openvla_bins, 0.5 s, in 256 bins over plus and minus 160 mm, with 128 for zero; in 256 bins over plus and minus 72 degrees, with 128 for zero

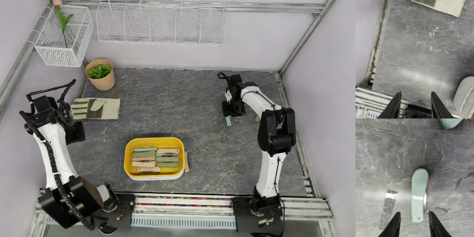R 258 -18 1032, -3 41 91, 100 -3 5, 39. L -392 74 799, -9 26 96, 96 -24 16, 40. Camera 936, 2 -48 -88

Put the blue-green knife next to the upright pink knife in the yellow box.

130 137 147 128 128 129 107 128 128 128 128 128 128 108
